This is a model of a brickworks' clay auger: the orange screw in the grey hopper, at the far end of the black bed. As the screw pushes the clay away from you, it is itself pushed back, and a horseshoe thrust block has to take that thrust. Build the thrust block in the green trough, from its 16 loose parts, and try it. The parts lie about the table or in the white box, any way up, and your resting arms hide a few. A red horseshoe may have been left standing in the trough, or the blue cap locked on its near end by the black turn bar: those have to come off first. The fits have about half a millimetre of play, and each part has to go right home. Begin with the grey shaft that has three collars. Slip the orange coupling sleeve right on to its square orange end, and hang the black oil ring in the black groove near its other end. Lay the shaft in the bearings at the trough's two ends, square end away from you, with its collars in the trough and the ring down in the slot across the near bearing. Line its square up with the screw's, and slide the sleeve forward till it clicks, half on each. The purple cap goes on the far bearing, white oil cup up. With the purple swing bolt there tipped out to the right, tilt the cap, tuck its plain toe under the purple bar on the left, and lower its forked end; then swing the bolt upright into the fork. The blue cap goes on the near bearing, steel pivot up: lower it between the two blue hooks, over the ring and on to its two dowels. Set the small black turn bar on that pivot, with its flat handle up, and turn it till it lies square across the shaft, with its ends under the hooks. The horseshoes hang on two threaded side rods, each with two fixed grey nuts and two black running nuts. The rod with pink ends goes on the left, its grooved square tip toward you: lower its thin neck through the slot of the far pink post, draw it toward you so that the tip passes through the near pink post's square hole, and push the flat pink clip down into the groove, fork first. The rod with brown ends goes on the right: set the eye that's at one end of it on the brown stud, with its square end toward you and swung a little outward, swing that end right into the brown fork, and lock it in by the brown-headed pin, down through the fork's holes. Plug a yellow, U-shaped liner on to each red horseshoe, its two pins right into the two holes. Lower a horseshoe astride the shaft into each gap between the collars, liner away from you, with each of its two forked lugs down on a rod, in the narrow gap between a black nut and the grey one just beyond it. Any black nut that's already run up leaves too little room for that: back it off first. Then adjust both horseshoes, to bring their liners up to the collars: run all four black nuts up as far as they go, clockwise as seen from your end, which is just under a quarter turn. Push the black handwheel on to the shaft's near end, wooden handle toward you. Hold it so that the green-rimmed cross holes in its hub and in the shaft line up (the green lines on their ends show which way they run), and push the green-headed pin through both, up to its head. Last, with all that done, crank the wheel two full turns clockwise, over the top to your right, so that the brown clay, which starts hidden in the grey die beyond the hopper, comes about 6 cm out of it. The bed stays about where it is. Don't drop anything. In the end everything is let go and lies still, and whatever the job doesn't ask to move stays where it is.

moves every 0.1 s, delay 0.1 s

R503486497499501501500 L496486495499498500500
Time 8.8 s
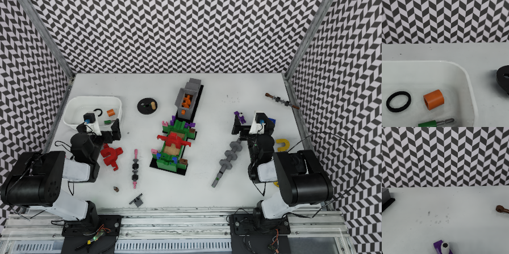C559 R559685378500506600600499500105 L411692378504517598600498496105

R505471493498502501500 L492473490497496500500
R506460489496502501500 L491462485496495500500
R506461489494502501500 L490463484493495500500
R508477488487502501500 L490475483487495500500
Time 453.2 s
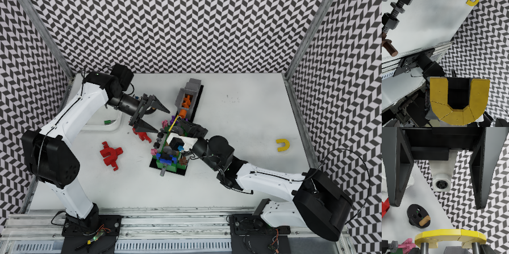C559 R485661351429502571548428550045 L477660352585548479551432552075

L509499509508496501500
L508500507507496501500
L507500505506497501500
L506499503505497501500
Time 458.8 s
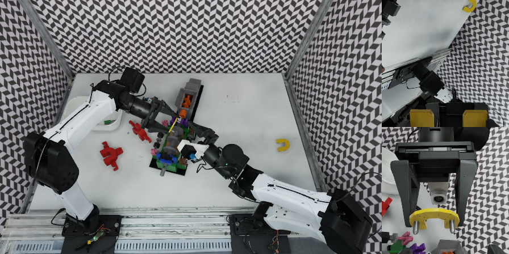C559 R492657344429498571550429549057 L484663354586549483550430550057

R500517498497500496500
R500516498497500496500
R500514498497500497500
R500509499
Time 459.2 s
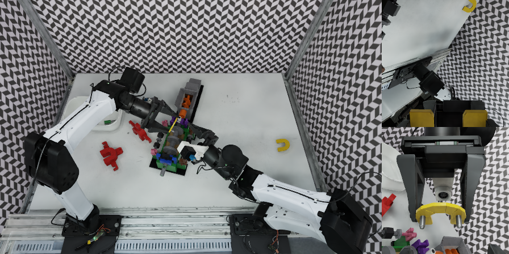C559 R493660343429502570548429551057 L484663354586549483550430550057

R500505500
R500502500
hold
hold
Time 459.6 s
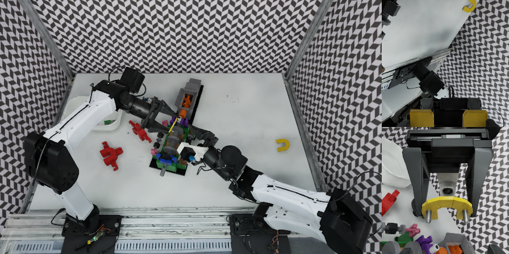C559 R493661343429503571548429551057 L484663354586549484550430550057

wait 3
R500500500500500500472 L490496491501498502490
R500500500500500500472 L479492481503495504490
R500500500500500500486 L470488472504493506490
L465486466505491507490
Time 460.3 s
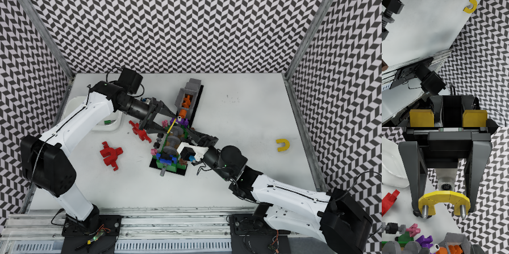C559 R493661343429503571548429551030 L480661350585551487550429550057

L466488467505491508490
L470496470503491508490
L470500472502491509490
L469501471502491509490
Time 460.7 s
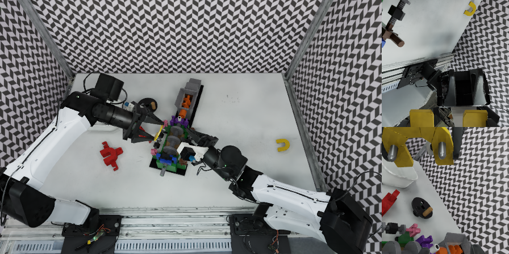C559 R493661343429503571548429551030 L471654339583556498551427546057

L470501473502491509490
R487497508495500500500 L470499472502491509490
R475494516490499499500 L471500473502492509490
R465488522486498500500 L470502473502492509490
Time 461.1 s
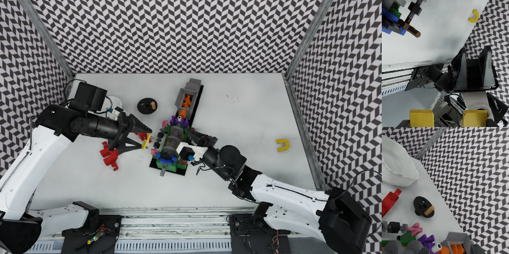C559 R488662346429510570546431556030 L462649329578561509552427544057

R474482517490499502500 L477506480500493507490
R474486516488499502500 L477506479500493507490
R471494518484499499500 L476504478501493508490
R469495519484499499500 L476502478501493508490
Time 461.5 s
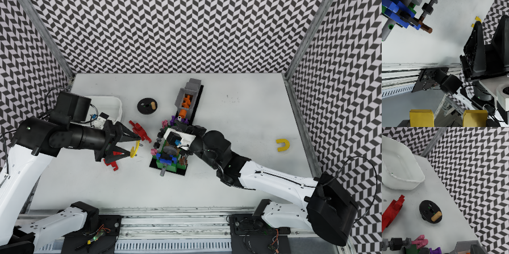C559 R481659352430517569547438562030 L456647323575564516553428544057

R467495520482500499500 L482503484500494506490
R466498519480500498500 L490505493499496504490
R471499515482500498500 L495505501499497503490
R470503514480501498500 L497505503499498502490
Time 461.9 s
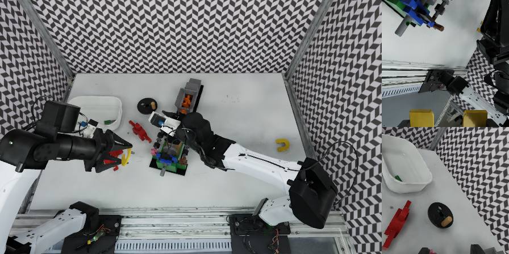C559 R469658360432530567548450572030 L452647318572567519554429545057

R469507514478501497500 L498504503
R474506511482501497500 L498503503
R476509510480502497500 L499503503
R476513509478503496500 L499503502
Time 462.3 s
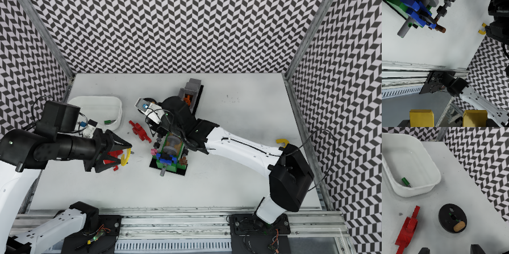C559 R460660366436544563550462578030 L452648319571568519555430546057

R470514512476504496500 L500502501
R471518511474506495500
R477527506473507494500
R481531503472508493500
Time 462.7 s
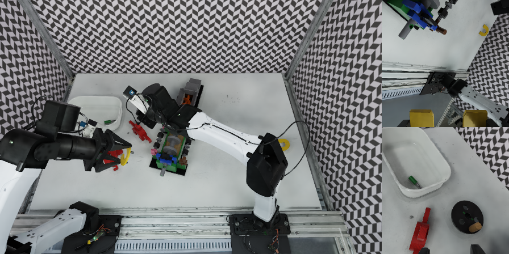C559 R450663372442559556555478580030 L451648319571568519555430546057

R486538500472509492500
R489542498472509491500
R494545495474509491500
R498543492477509492500
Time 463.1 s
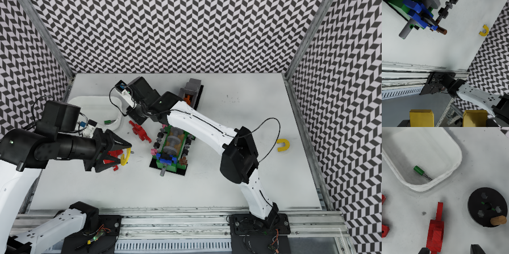C559 R444673375450573548561491578030 L451648319571568519555430547057

R501538490480508493500
R501527490485505495500
R501520493490503496500
R502516494492502497500
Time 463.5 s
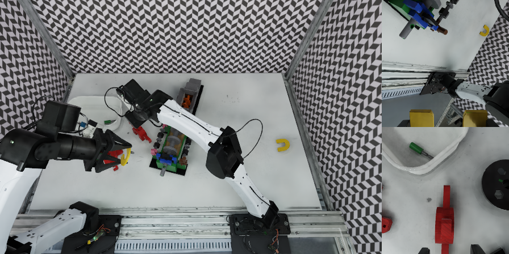C559 R445684374460583539568498574030 L451648319571568519555430547057

R500514496494502498500
R499513497495501498500
R498512498496501498500
R498511498496500498500
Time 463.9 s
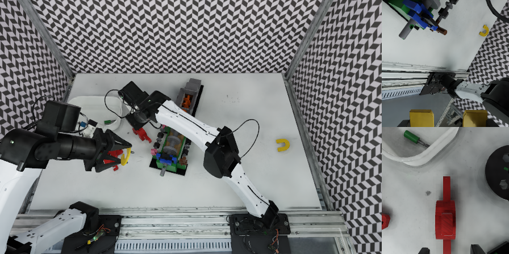C559 R445687373462585537569499572030 L451648319571568519555430547057

R499511499497500498500
R499510499497500498500
R500508498497500499500
R499505498
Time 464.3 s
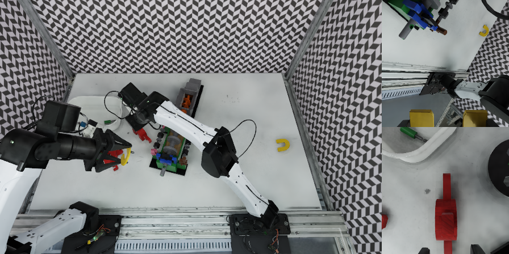C559 R445689373464586536570500571030 L451648319571568519555430547057

R499503498
R499503498
R499503498
R499503499
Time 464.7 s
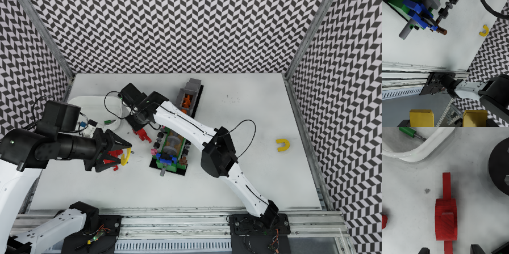C559 R445690373464586536571500571030 L451648319571568519555430547057

R499502499
R499502499
hold
hold
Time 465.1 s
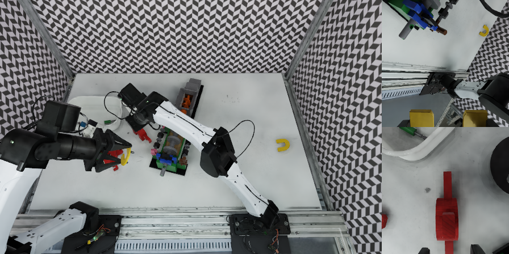C559 R445690373464587535570500571030 L451648319571568519555430547057

hold
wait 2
R497511504
R495520506
R493526508
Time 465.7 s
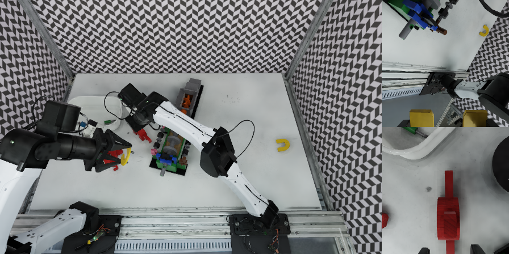C559 R444693373464587534570501571030 L451648319571568519555430547057

R494523507
R495521507
R496517507
R496516507
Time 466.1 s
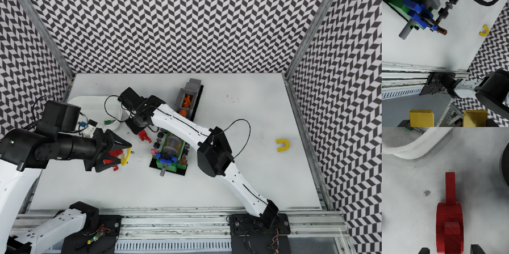C559 R443698374464587534570501571030 L451648319571568519555430547057

R497516506
R498516506
R499515505501499500500
R499514505
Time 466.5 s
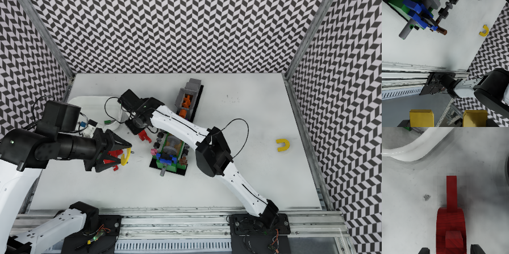C559 R441701375464587534570501572030 L451648319571568519555430547057

R499514505
R499511505
R499509505
R500508504
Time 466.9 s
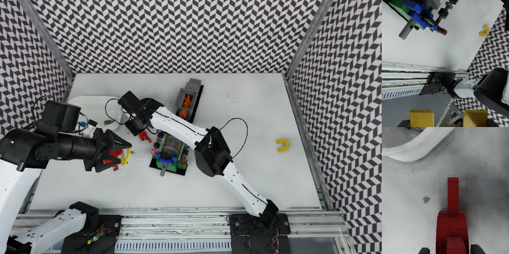C559 R441703375463587534569501572030 L451648319571568519555430547057

R501507503
R501506503
R501504504
R501504502
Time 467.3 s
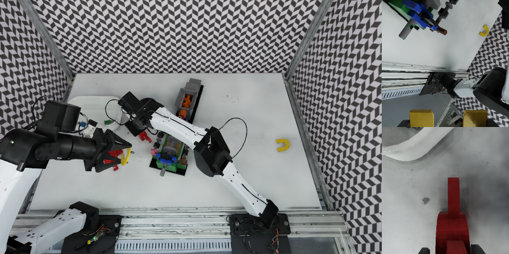C559 R441704376463587534569500572030 L451648319571568519555430547057

R500502501
hold
hold
hold
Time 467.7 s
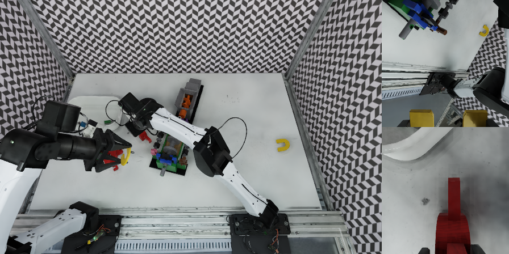C559 R440705376463586534569500573030 L451648319571568519555430547057

R501499500500500499470
R501499500500500499470
R500500499499500500487
R501500499499500500487
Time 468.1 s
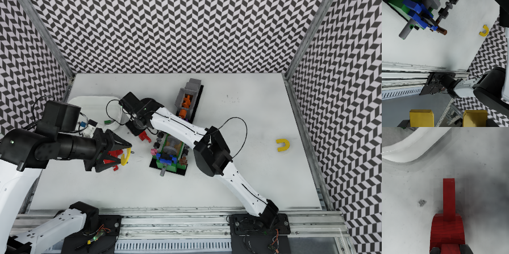C559 R441705377464586535569500572014 L451648319571568519555430547057

R500499499499500500487
hold
hold
hold
hold
